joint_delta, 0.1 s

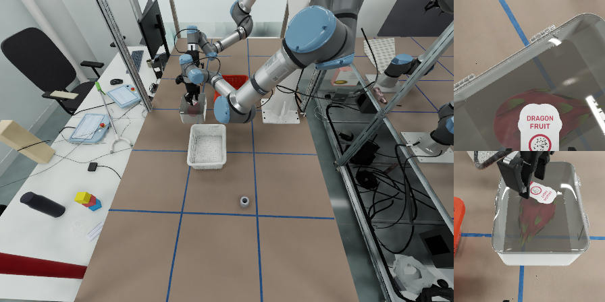R joints 54 -50 70 -45 141 -21, 633 -169 178, 1 49 -87, 100 -2 0, 70. L joints -43 -152 -62 -94 -119 -28, 620 50 124, 0 0 -100, -51 -86 0, 57. Camera 337 1120 1022, 3 -58 -81, -100 -3 -2

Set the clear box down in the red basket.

R500500500500500500501 L498500493507499502499
